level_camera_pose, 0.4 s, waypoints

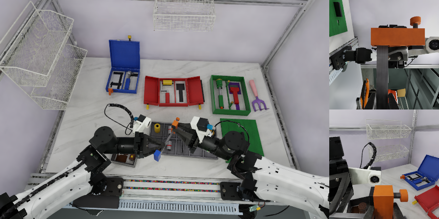R 57 588 275, -89 -2 46, 46 0 89, 19. L 4 611 216, 100 0 0, 0 -100 0, 14. Camera 853, 2 86 51, 100 -2 0
R514647319411498546546500589019 L501653304600500500500400500014

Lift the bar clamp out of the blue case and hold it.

R513647317415497553553500585000 L501653304600500499500400500000
